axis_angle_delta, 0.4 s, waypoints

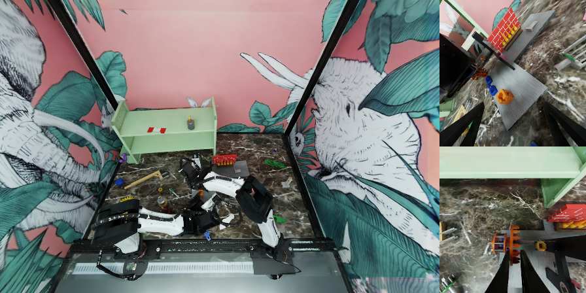R 364 60 98, 72 10 -69, 12 -99 -2, 14. L 207 7 73, 85 -15 -50, -45 -70 -56, 93. Camera -106 -46 891, 63 -2 -77, -1 -100 2

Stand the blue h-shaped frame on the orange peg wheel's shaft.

right position: -0.3 -0.2 0.4; rotation: -0.67 -0.61 -0.43 1.6; gripper: 0.0
